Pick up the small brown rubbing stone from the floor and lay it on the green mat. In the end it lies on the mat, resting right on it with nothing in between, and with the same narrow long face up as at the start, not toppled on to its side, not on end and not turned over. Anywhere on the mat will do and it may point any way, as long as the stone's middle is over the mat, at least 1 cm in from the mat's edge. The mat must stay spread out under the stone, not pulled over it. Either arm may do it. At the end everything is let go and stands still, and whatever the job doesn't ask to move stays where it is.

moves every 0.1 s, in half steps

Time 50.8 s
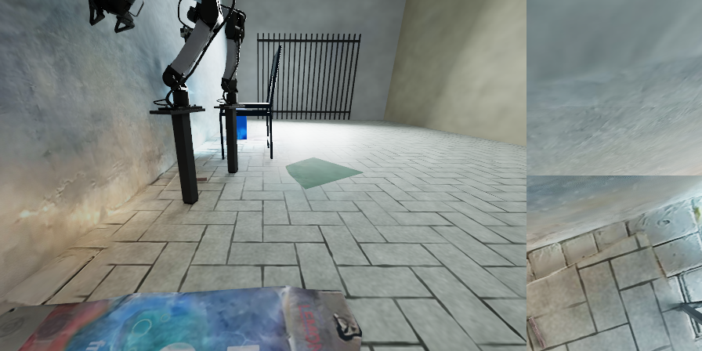C519 R390436623454588515532501595092 L347436493421556524530502595092

R497516490500498497500
R495534479499498496500
R492560461501496492494
R492572449503496490494
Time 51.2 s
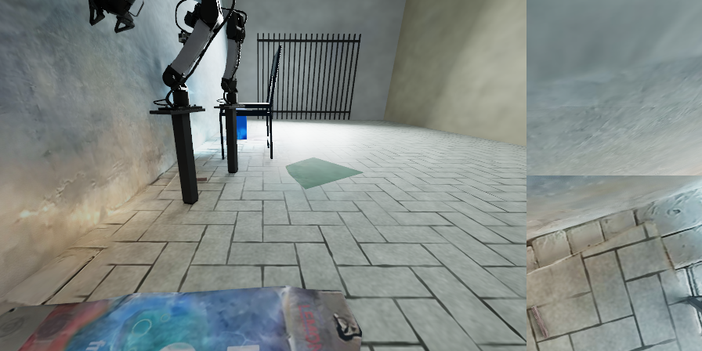C519 R389444618458590511528501596088 L347436493421556524530502595092

R495588439505496489493
R496600436505498489500
R500608436505498489495
R500610436505500489500
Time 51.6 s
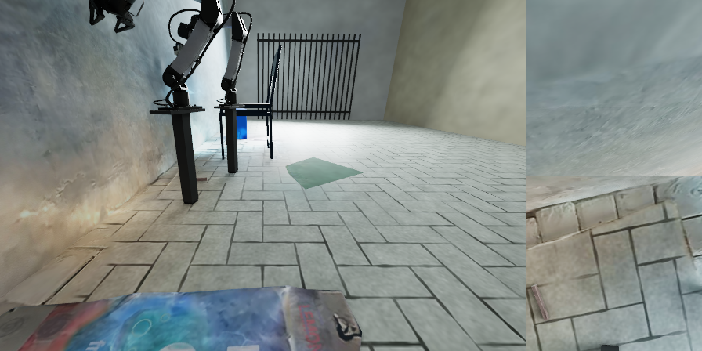C519 R387464605465593509521498598080 L347436493421556524530502595092

R503610436505502489495
R504610438506502491500
R507610438506502491495
R507612438506502491500
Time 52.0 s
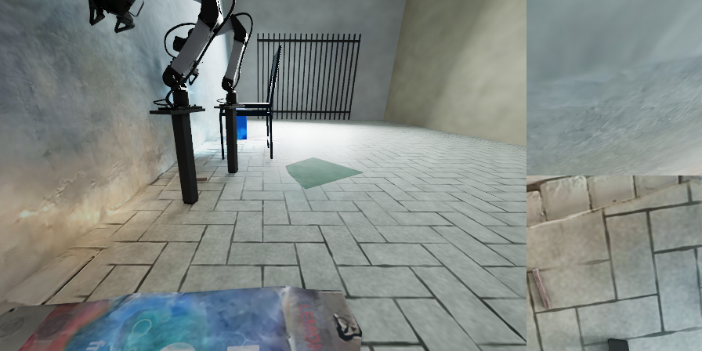C519 R387483593471595509515496599074 L347436493421556524530502595092

R510616439506502491495
R514620438506500491500
R520618436507500492500
R523616436507500492500
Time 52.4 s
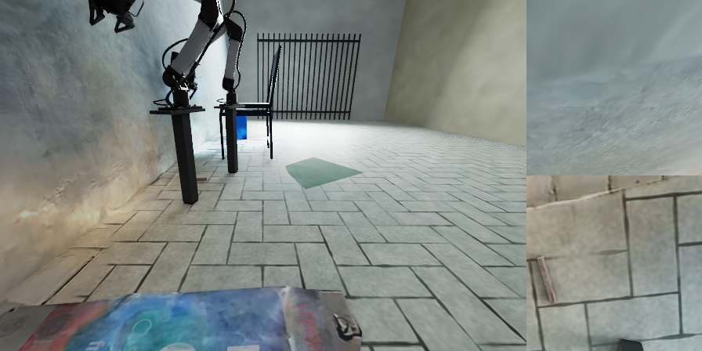C519 R389504580475596509510493599070 L347436493421556524530502595092

R528616440505500494500
R531616440505502494500
R536616441506500495500
R539616442505500496500
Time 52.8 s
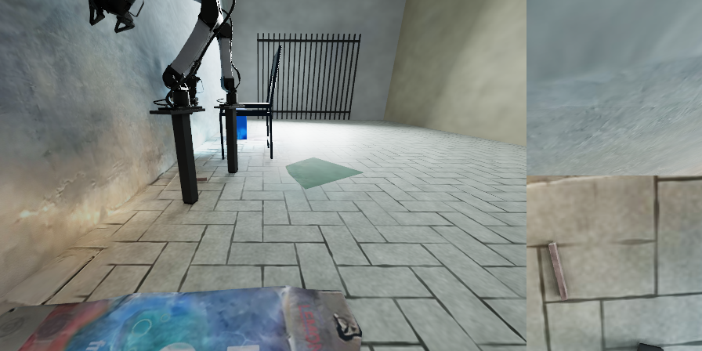C519 R394525568477597509504492600070 L347436493421556524530502595092

R543614447506500498500
R547612449504498499500
R547608453504498499500
R548604457503498500500
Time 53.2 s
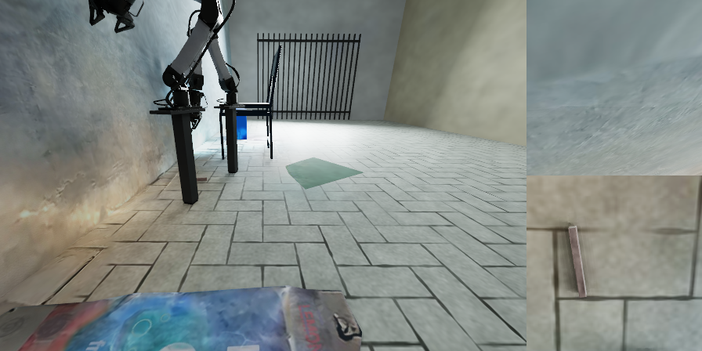C519 R401545557478597508498492600070 L347436493421556524530502595092

R548602457502498503500
R548600457502498506500
R545598457499498508500
R537596453495498514500
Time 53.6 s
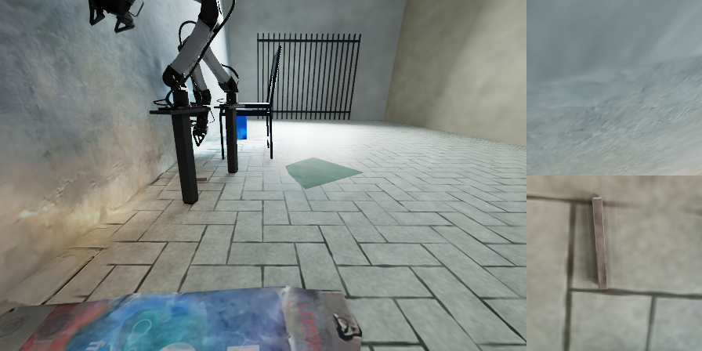C519 R411563550476597505492493599070 L347436493421556524530502595092

R534594458492498516500
R535596467490498517500
R518588487493500515500
R501582504497502512500
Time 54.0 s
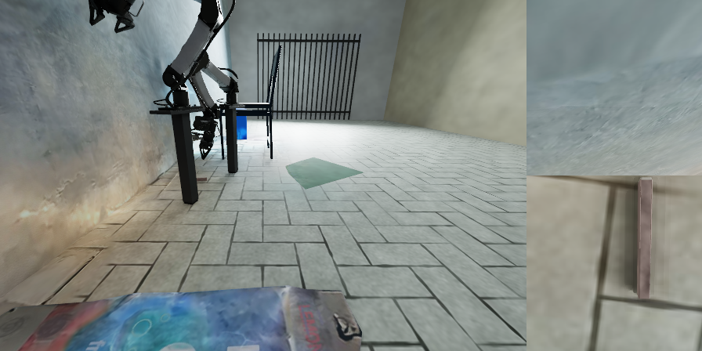C519 R417579544470595498488498599070 L347436493421556524530502595092

R481566511499502508500
R473556514502502506500
R474532509
R482514506
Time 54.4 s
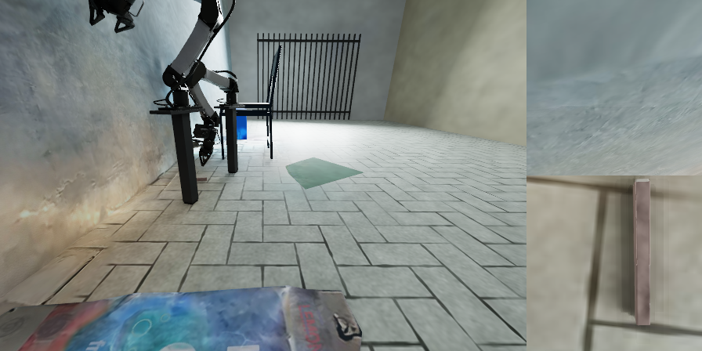C519 R415588546469595498490498599070 L347436493421556524530502595092

R487502499
R489502498
R489502498
R489502498
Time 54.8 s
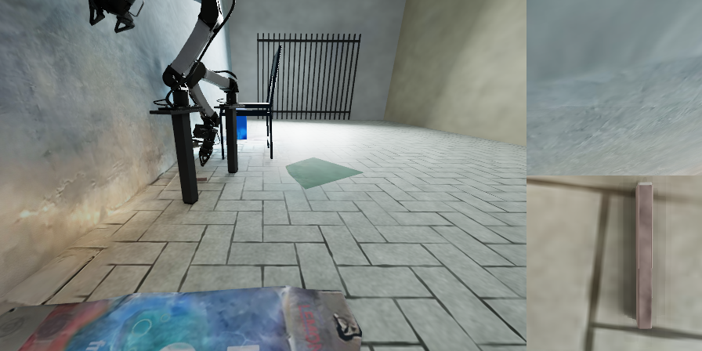C519 R414588545468595498489499599070 L347436493421556524530502595092

R491500501
R495500504
R497500502
hold
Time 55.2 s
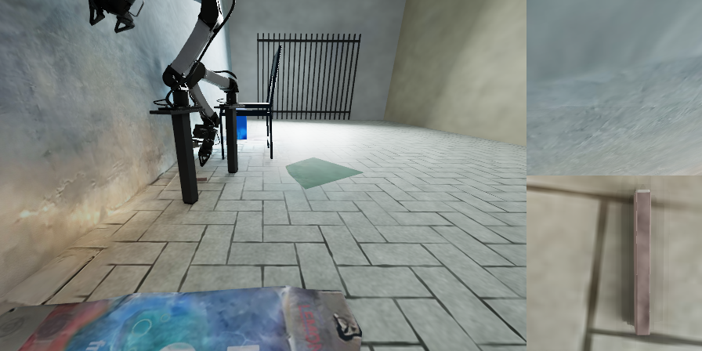C519 R414588545467594498489498599070 L347436493421556524530502595092

hold
hold
hold
R491520504
R479540508
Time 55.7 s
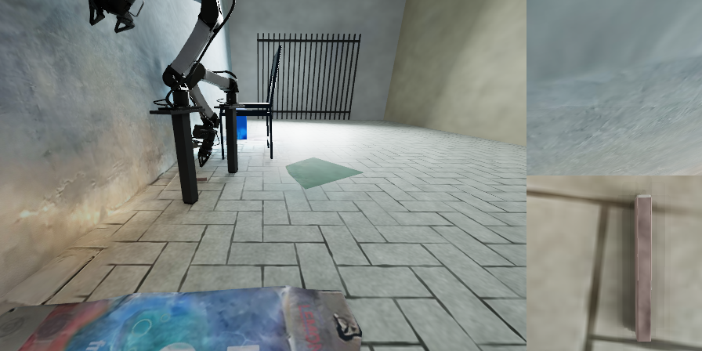C519 R412590545466594498489498599070 L347436493421556524530502595092

R469566518
R461580521
R464580519500492497500
R471572511499490496500
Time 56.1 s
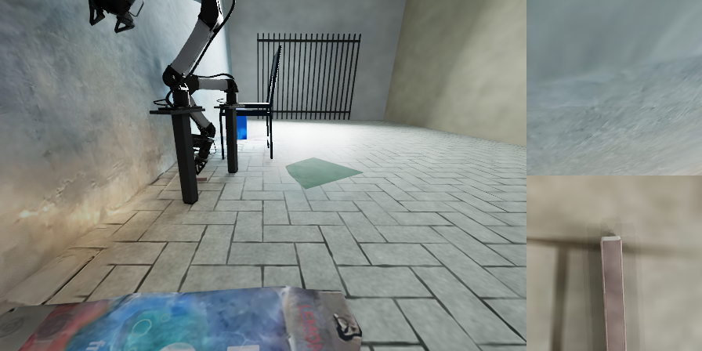C519 R405601549465594500492497600070 L347436493421556524530502595092

R486556501499490496500
R494546492498490494500
R501536492498492494500
R505530496498494494500
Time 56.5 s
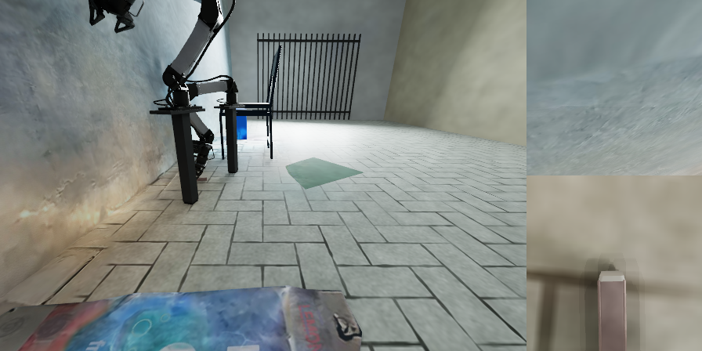C519 R401610549464593498489498599070 L347436493421556524530502595092

R510522500500496493500
R512516499500498493500
R510510497498498494500
R512506499498498494500
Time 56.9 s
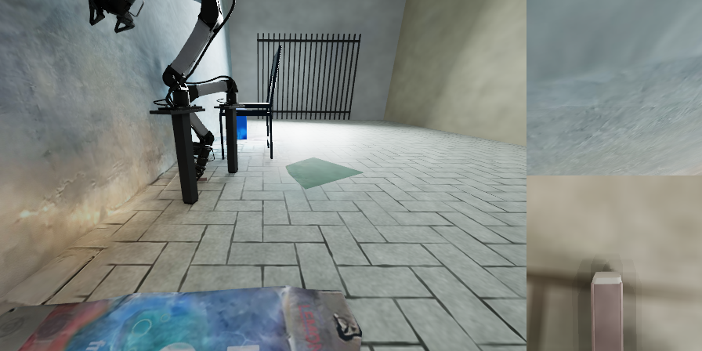C519 R402613550465593499489497599070 L347436493421556524530502595092

R512504499498498494500
R510502497498498494500
R510502497498498494500
R509502499
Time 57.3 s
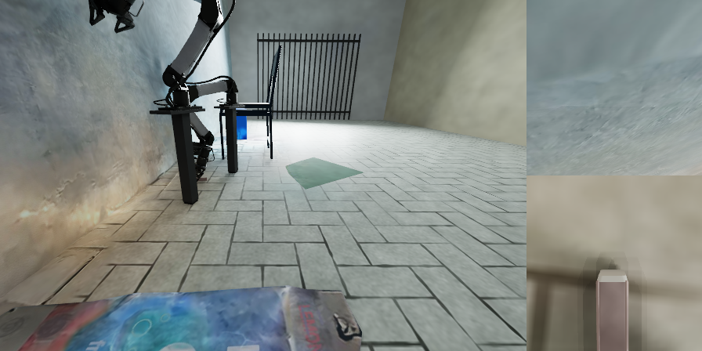C519 R402613549466594498488498599070 L347436493421556524530502595092

R507502500
R506502501
R503500500
hold
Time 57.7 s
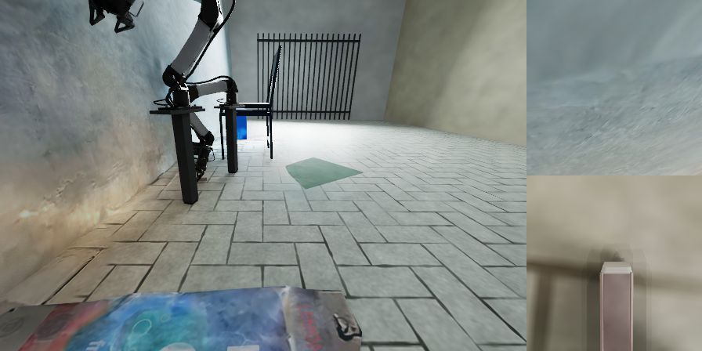C519 R403613549467594497488499599070 L347436493421556524530502595092

hold
hold
R498500501500500500460
R498500501500500500460
R500500500500500500460
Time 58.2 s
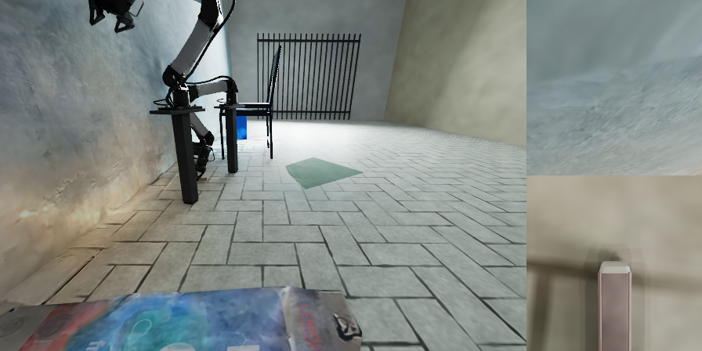C519 R403613549467594497488499599024 L347436493421556524530502595092

R500500500500500500469
R500500500500500500483
R500500500500500500490
R500500500500500500490
R500500500500500500490
R498480501
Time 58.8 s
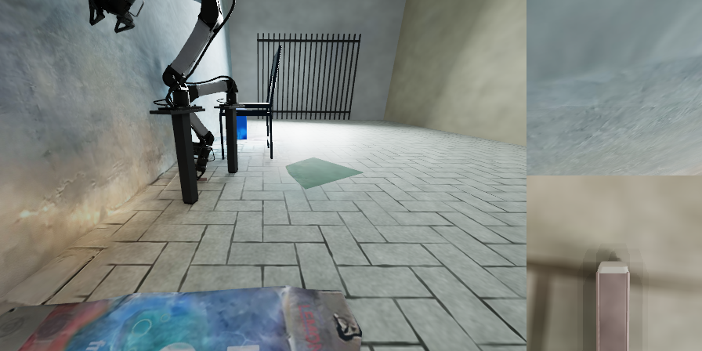C519 R403613550467594497488498599011 L347436493421556524530502595092

R498462501500502500490
R507428492500494500490
R498400467497486502490
R482418451492488506490
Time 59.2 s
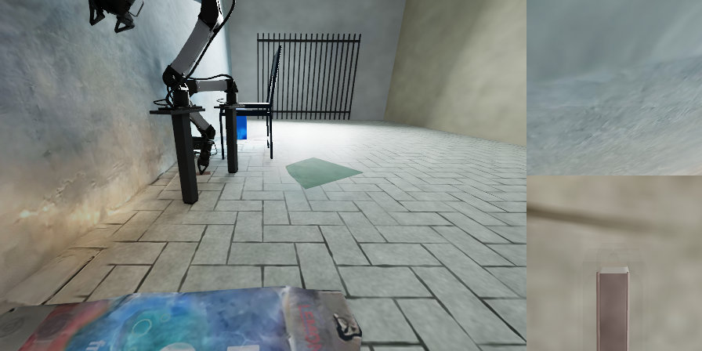C519 R407604553471596501486495599011 L347436493421556524530502595092

R476452451490490507490
R485480466494494505490
R493486480495496504490
R493486480496496505490
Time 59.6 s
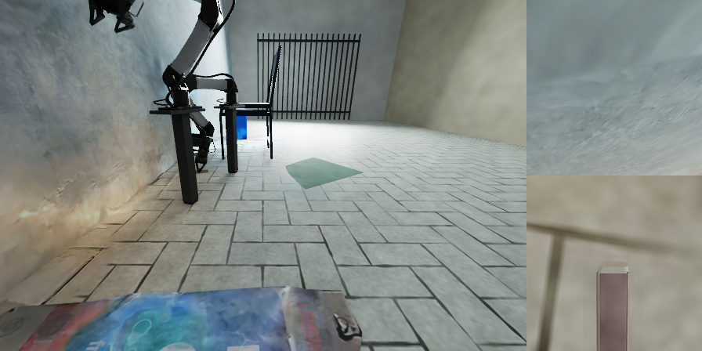C519 R406601551470595499484497599011 L347436493421556524530502595092

R492486479496496505490
R488488477496496505490
R486488481496498505490
R488492487
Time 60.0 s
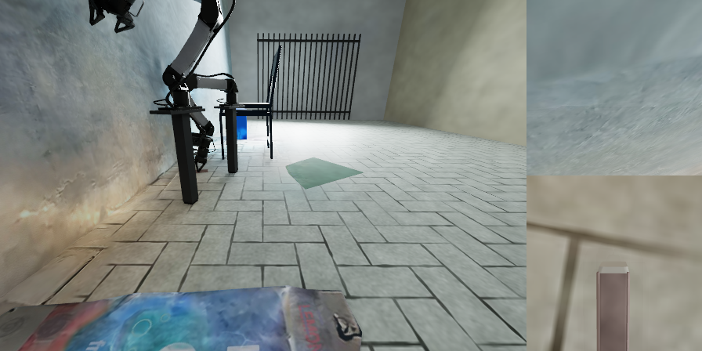C519 R405600549469595497482497598011 L347436493421556524530502595092

R494496495
hold
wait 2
R506486495500494500490
R516474488502488499490
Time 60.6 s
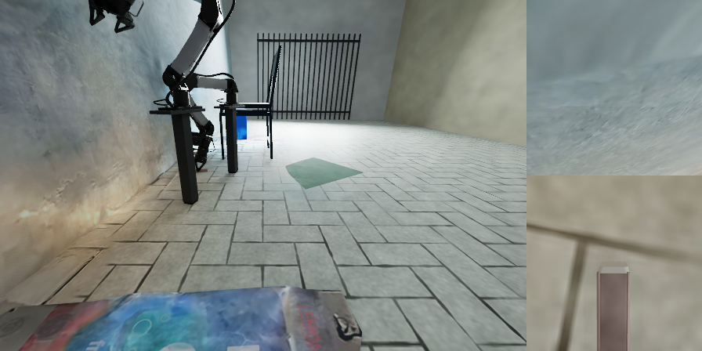C519 R405599548469595496481498598011 L347436493421556524530502595092

R537458476504472495490
R551448465504462495490
R577452456506448491490
R597460454507440490490
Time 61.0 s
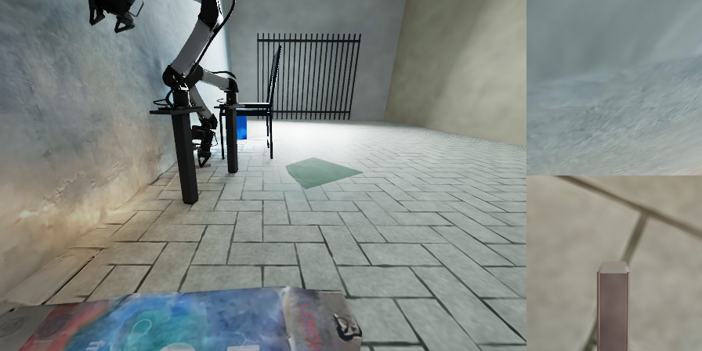C519 R414590541471595491459496591011 L347436493421556524530502595092

R610476454509436489490
R615488458507436490490
R616500462506438491490
R619506470507438492490
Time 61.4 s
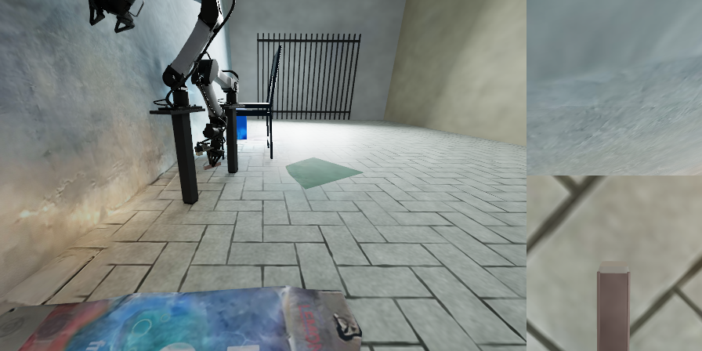C519 R433587533478596484428495569011 L347436493421556524530502595092

R619510477507438492490
R619512477504438492490
R619514480502438493490
R622516487502438493490
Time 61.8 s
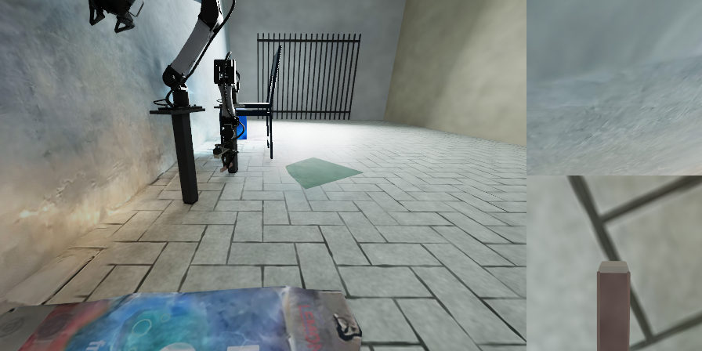C519 R453588529486597478407495538011 L347436493421556524530502595092

R623518499504436492490
R622520507505436494490
R619522517506436495490
R620524521506436495490
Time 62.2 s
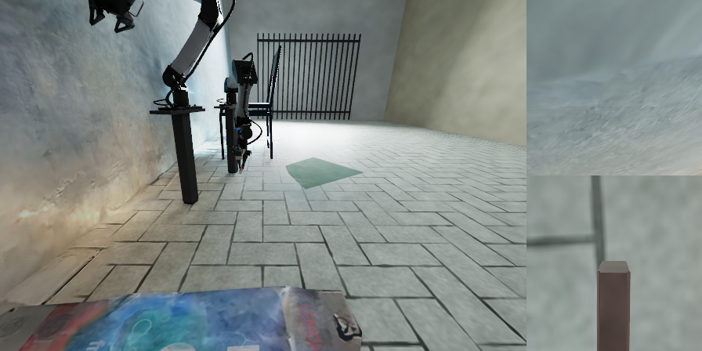C519 R474589527497596474400497501011 L347436493421556524530502595092

R617526528506436495490
R615526532506438495490
R613528536508436497490
R611530540509436499490
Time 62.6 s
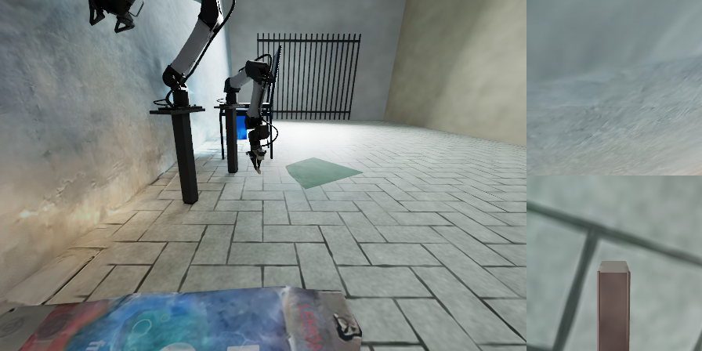C519 R495590528508596473406498466011 L347436493421556524530502595092

R609530544509436499490
R609530547508436497490
R604532550509436499490
R602534554507434500490
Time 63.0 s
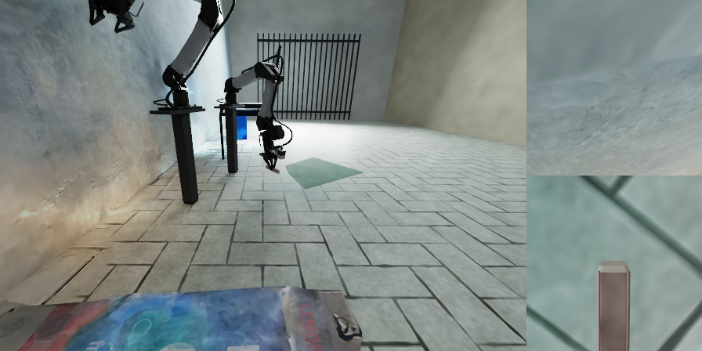C519 R516590532518596477423499436011 L347436493421556524530502595092

R600534556507434500490
R601534557507432500490
R600532558508432501490
R600532558507430500490
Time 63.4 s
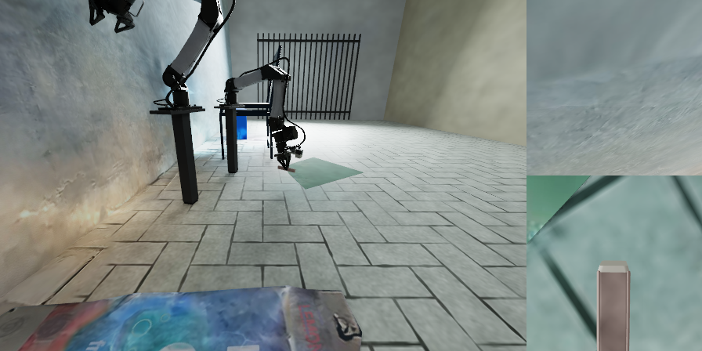C519 R536592538526595485451499413011 L347436493421556524530502595092

R600532558506430498490
R598536562506428498490
R594538565506428501490
R594542568504426499490
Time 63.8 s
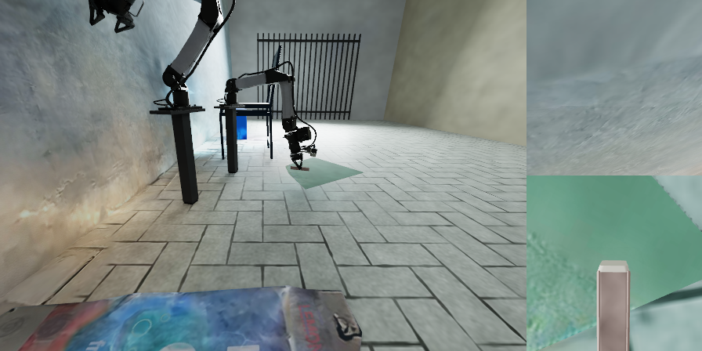C519 R555593545530595494485499401011 L347436493421556524530502595092

R590548568505428496490
R583554566505428496490
R555564559506440498490
R535572551506452498490
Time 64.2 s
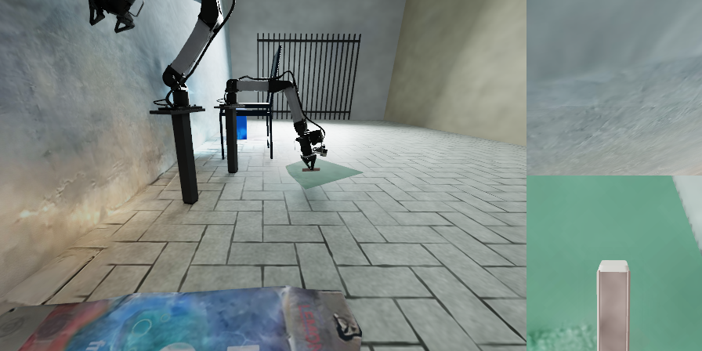C519 R571597552533594503519497402011 L347436493421556524530502595092

R507578537507470502490
R488580528508482504490
R479570523510492503490
R475560521510496503490
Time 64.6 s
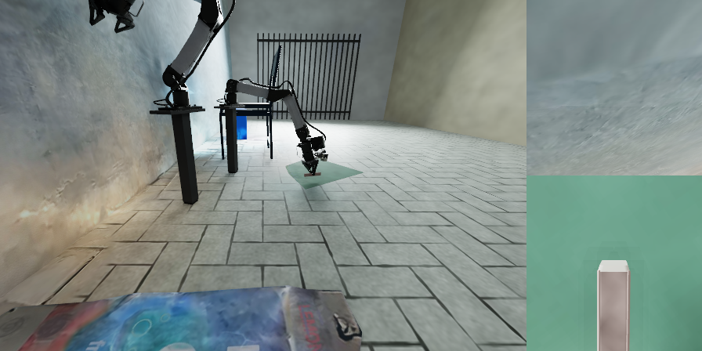C519 R573605554532594505528496404011 L347436493421556524530502595092

R477544519510498503490
R479534518510498503490
R480530517510498503490
R481530519510498503490
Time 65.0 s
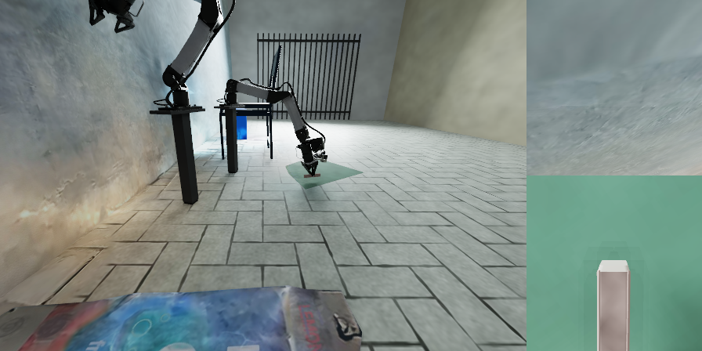C519 R573606554533594505528496404011 L347436493421556524530502595092

R480530517510498503490
R477532519511498505490
R474530519509500506490
R484518512507500502490
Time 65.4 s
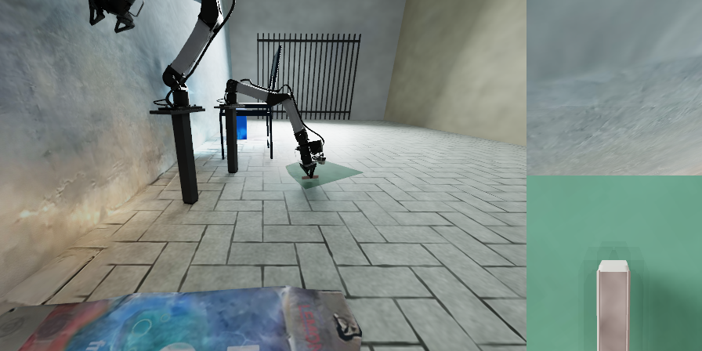C519 R570610556531595509529500404011 L347436493421556524530502595092

R497504502
R506494498
R506494495
R505494494
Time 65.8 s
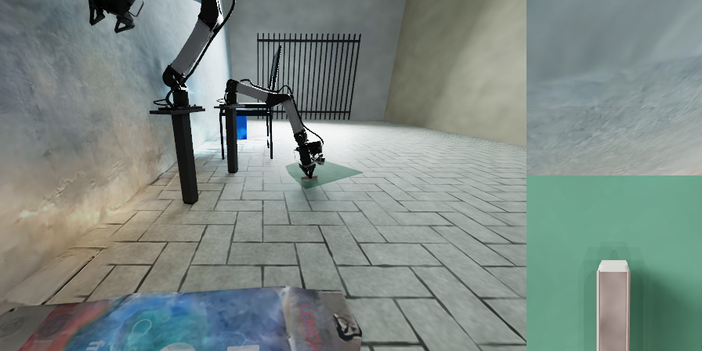C519 R570611557531595510529501404011 L347436493421556524530502595092

R505494494
R505496496
R505496496
R505496496
R505496496
R504496499
R504500499
R503506498
R503508498
R491518501
R479526508502500506490
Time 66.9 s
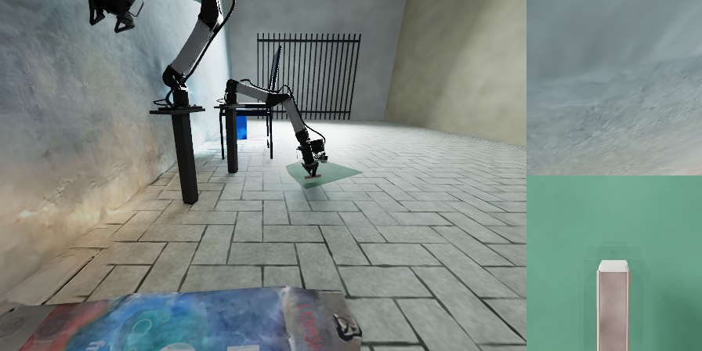C519 R574609555535593509529498404011 L347436493421556524530502595092

R471530511501500509490
R473526510503500508540
R478520507502500506540
R482518506501500504540
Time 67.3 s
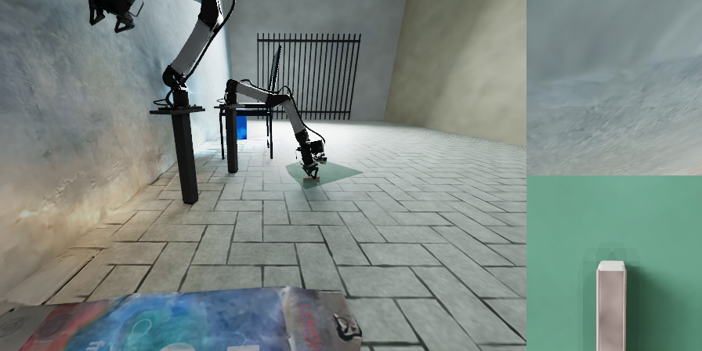C519 R573610555533594509529499404049 L347436493421556524530502595092

R480518507502500506516
R480518507502500506507
R484514505
R491508501
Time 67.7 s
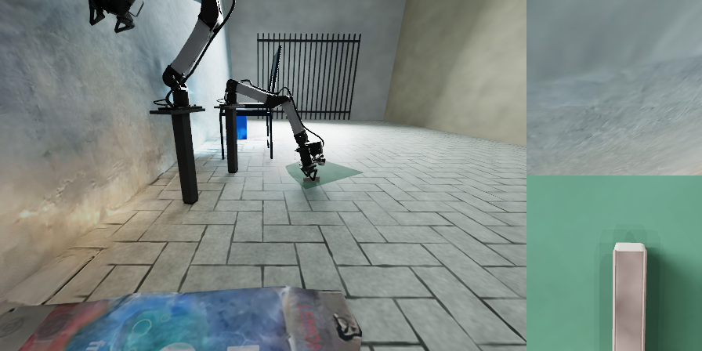C519 R571612556531594510529501404064 L347436493421556524530502595092

hold
R497490500500500500527
R496480498500500500527
R490456497500500500512
